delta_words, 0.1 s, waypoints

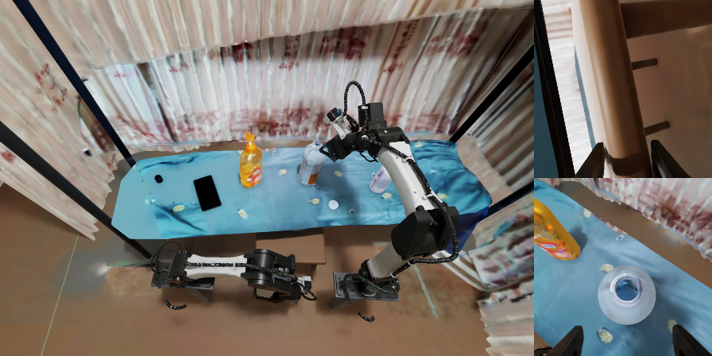R 224 664 581, -47 71 52, 74 0 67, 70. L 123 1092 315, 43 38 82, -18 92 -34, 37. Camera 1385, 2 83 55, 100 -2 0

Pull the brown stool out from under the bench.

R cw 1 open 1 L left 25 down 2 near 52 tipnear 2 cw 3 tipleft 3 close 37
